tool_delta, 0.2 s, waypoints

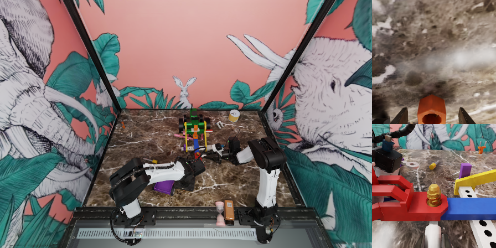R 131 827 431, -99 13 -3, -3 -1 100, 16. L 7 859 257, 1 100 0, 99 -1 -17, 51. Camera 880, 1 77 63, 100 -2 0

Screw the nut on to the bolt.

R500500500500500500486 L501499502501501500501
